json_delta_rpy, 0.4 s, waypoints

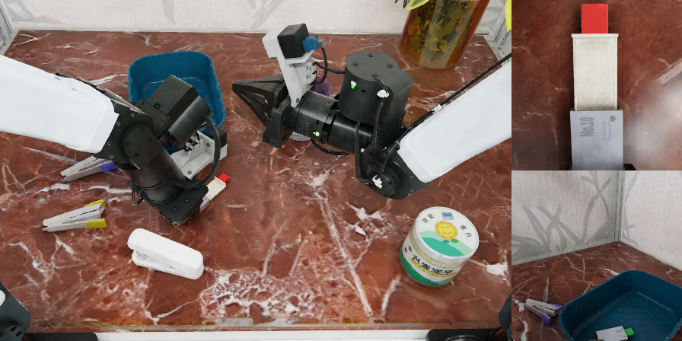R 310 29 189, 52 85 -2, 85 -52 -1, 0. L 229 116 20, 23 -20 -95, -64 -77 0, 30. Camera -164 24 571, 65 -2 -76, -1 -100 2

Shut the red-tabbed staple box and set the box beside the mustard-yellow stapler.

{"right": {"position": {"x": 0.0, "y": 0.0, "z": -0.1}}, "left": {"position": {"x": -7.8, "y": 11.1, "z": 106.6}, "rotation": {"roll": -0.5, "pitch": -0.4, "yaw": -0.4}, "grip": 0.30}}
